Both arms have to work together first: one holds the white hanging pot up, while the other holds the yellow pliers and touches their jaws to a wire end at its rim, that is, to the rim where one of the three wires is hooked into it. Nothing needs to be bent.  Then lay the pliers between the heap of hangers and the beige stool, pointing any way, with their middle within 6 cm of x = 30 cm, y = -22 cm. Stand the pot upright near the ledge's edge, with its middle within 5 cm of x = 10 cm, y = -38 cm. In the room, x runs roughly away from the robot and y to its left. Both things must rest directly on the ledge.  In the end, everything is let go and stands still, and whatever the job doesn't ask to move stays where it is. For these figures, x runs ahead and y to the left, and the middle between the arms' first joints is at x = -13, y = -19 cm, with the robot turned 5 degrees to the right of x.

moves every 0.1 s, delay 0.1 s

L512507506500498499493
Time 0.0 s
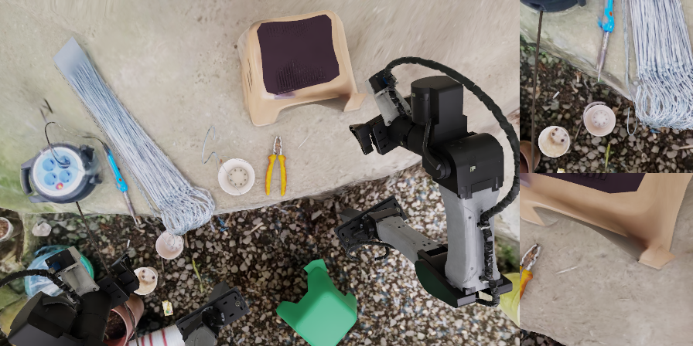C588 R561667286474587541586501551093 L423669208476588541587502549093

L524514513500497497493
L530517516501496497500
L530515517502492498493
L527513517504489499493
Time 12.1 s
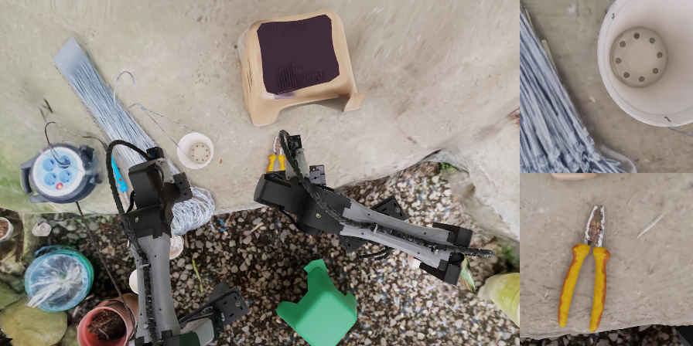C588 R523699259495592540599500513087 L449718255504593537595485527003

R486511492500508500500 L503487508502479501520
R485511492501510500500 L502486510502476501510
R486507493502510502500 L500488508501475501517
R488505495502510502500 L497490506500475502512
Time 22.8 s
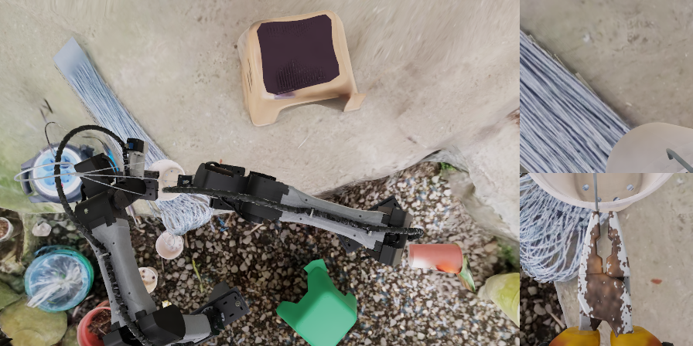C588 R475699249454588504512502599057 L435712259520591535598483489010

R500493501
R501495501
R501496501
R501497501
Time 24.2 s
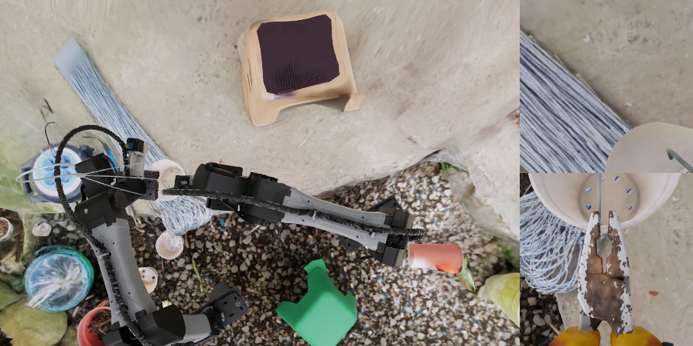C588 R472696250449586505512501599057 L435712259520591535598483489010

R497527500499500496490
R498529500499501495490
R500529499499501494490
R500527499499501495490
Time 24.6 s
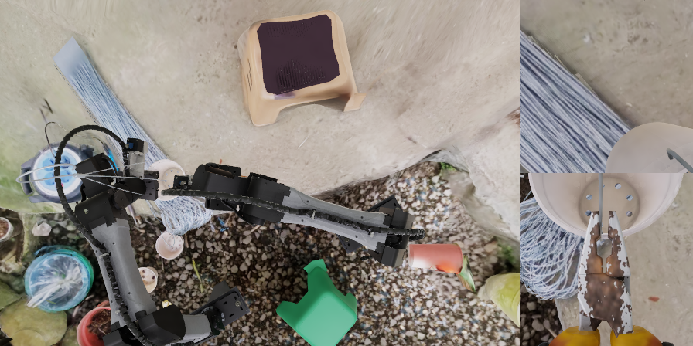C588 R472697250448585506512500599057 L435712259520591535598483489010

R500526499499500495490
R501526499499501494490
R501524499499501494490
R501523499499501494490
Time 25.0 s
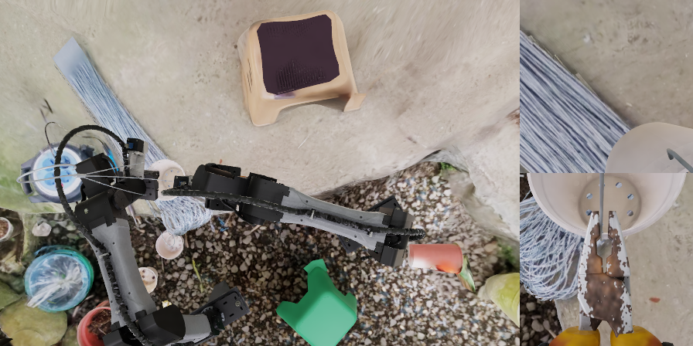C588 R471698250448585506512500599057 L435712259520591535598483489010

R501522500499501495490
R502517501499501496490
R502509501
R503505501 L502499500
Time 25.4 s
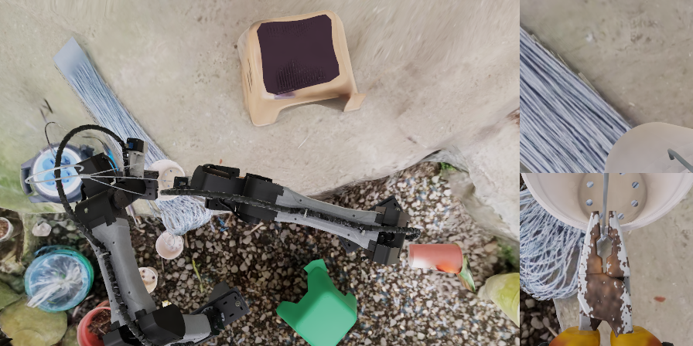C588 R471702249450587505512501599057 L434713259519592535598484490010

R503505500 L502498500
R503504500 L502498500
R503504500 L502498500
R503504500 L502498500
R503504500 L502498500
R503504500 L502498500
R503504500 L502498500
R503504500 L502498500
R503503500 L502498500
R503503500 L502498500
R502503499 L502498500
R502503499 L502499500
R502503499 L502499500
R502503500 L502499500
R502503500 L502498500
R502502500 L502498500
R502502499 L502499500
R502502500
R502502500
R502502500
R501502499
hold
R509495512500504499490
R517488523500508499490
R517487523500508499490
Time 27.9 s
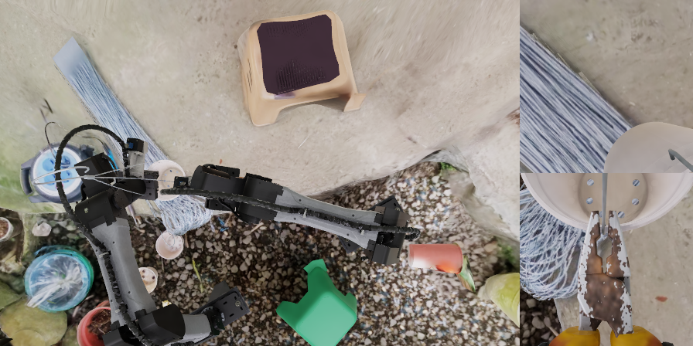C588 R471703249450587504512502599057 L434713259519592535598484490009

R518493535501515499490
R519500546502521499490 L499499499
R518501545503521499490 L498500496
R510511545504520499490 L497500496
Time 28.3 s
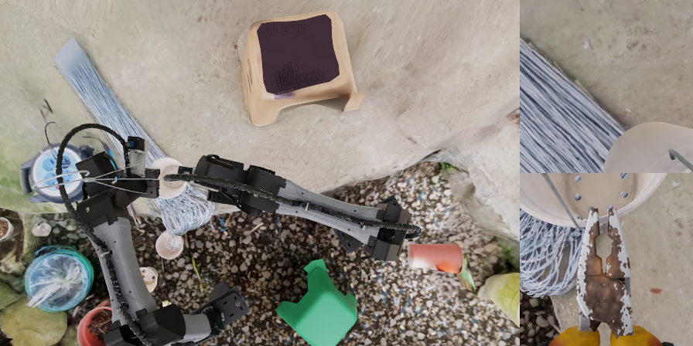C588 R476705256455589506523505597057 L436712259521591536598481489010

R497514540505517502490 L496500497
R481509531505513508490 L494500501500500504492
R472507529506511512490 L494500502500499504492
R467505531507510514490 L494500502500499504492
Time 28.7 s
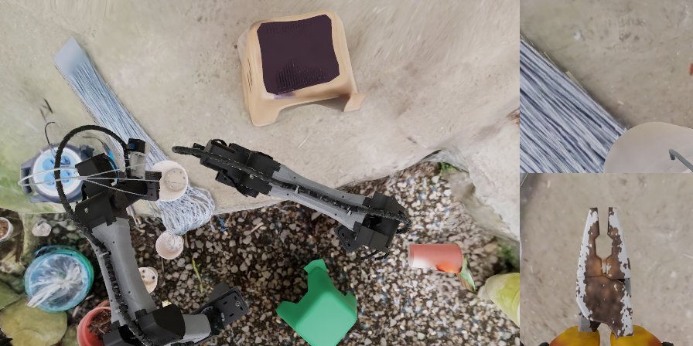C588 R480719265467594513539501592057 L436713258523591534597480489010

R464505535507511515490 L494500502501499504492
R464506538507511515490 L495499503501499503492
R465506538507511514490 L497499503
R465501536508511515490 L498499502
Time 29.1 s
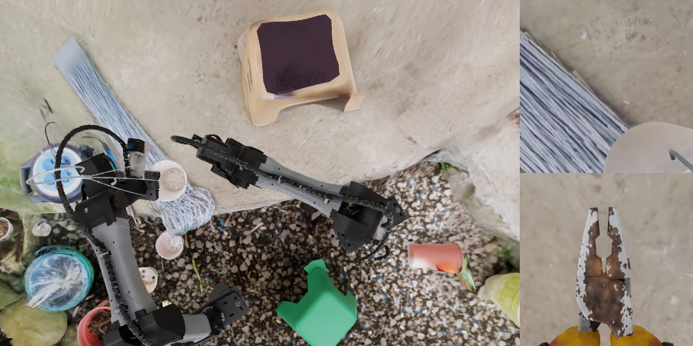C588 R477732271470594516548500588057 L435713258520592535598482490010

R466489531508508515490 L499499502
R466483526509506516490
R467479523509504517490
R468479522509503517490
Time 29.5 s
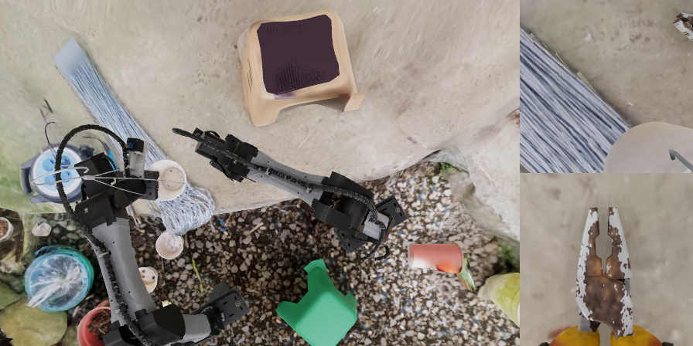C588 R475740275471594519554499584057 L435713259519592535598483490010

R471482520508502515490
R474484518507502514490
R477485517506501512490
R478484516506501512490
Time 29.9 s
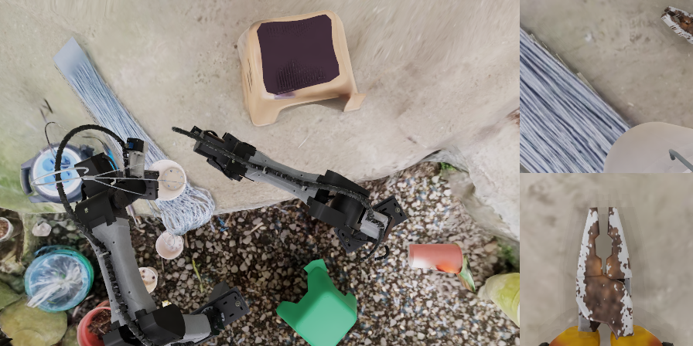C588 R473742277469593521556499583057 L435713259519592535598483490010

R478483516506501512490
R478482516507501513490
R478482515507501512490
R478482515507501512490
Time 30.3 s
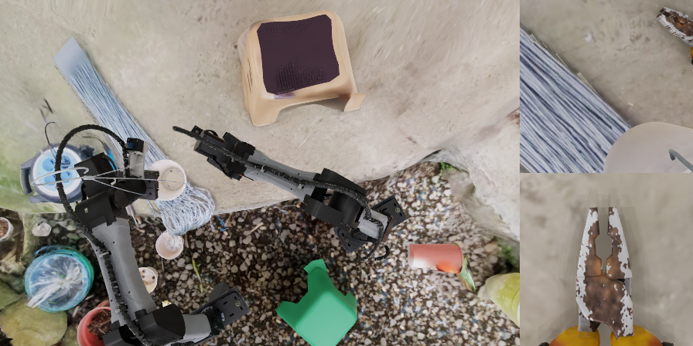C588 R473744277469593522556499583057 L435713259519592535598483490009

R479481514506501512490
R479481514506501512490
R479481514506501512490
R479481514506500512490
R479481514506500512490
R479482513506500511490
R481482512506500511490
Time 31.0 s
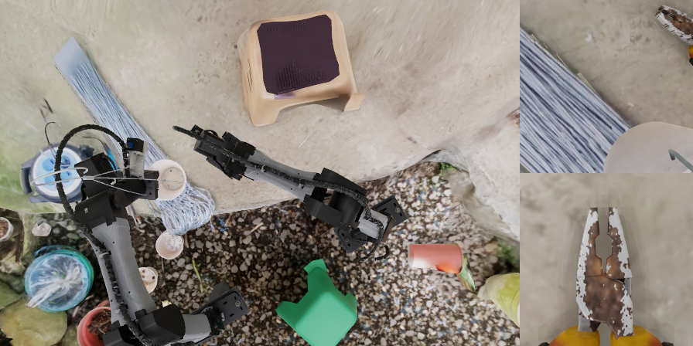C588 R472744278467592523557500582057 L434713259519592535598483490009

R484484509505500508490
R489487505503500506490
R494490502502500503490
R496491501
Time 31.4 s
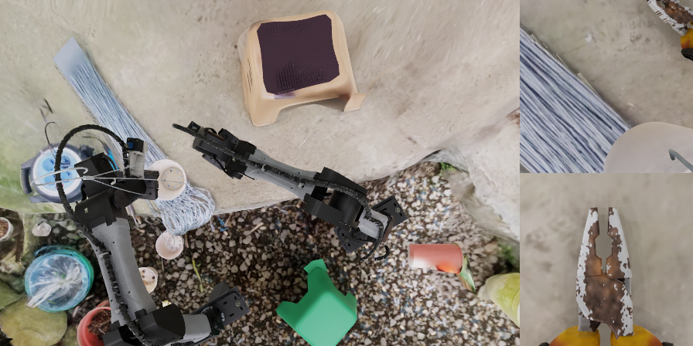C588 R468742281461588526557501582057 L434713259519592535598483490009

R498492500
R498493500
R498493500
R498493500
R498493500
R498493500
R499494500
R500496500
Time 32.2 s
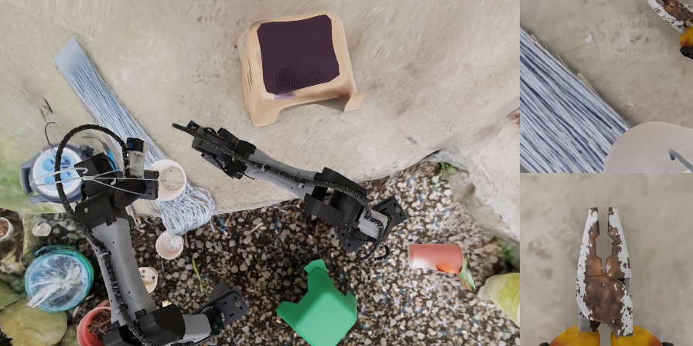C588 R467741281461588527557501582057 L434713259519592535598483490009

R501497500
R500497499
R500497500
R500497500
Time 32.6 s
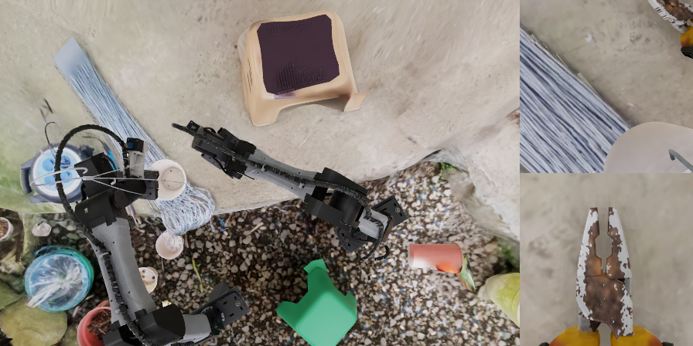C588 R468740281461588527557500582057 L434713259519592535598483490009

R500498500
hold
hold
hold
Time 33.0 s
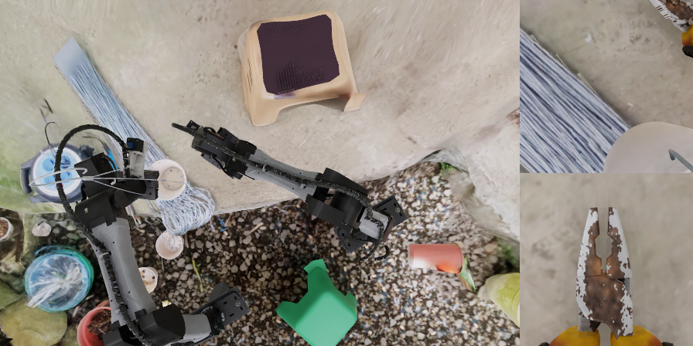C588 R468740281460588527557501582057 L435713259519592535598483490009

R500507500
R500514500
R500516500
R500519500
R502519499
R503520499
R504520498499500498528
